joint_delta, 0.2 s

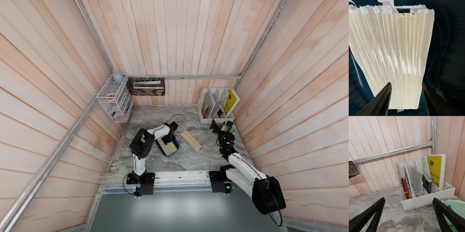R joints 10 52 17 38 16 12, 334 -295 251, 99 -11 5, -10 -97 -22, 91. L joints -37 111 73 -52 -1 -69, 277 103 21, 0 2 -100, 54 -84 -1, 56. Camera -108 67 886, 62 -2 -78, -3 -100 1

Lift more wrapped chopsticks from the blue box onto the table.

L501535474549501501494
